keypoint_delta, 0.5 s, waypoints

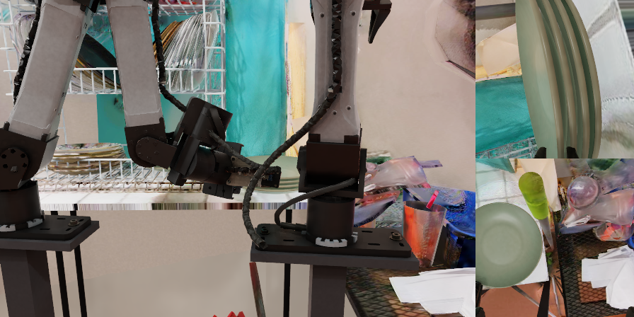R 207 -75 740, 7 89 46, 99 -1 -13, 93. L 16 188 709, 53 32 78, -19 95 -26, 15. Camera 240, 0 21 98, 100 0 0

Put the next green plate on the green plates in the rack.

R500500500 L503497505501503498503495500
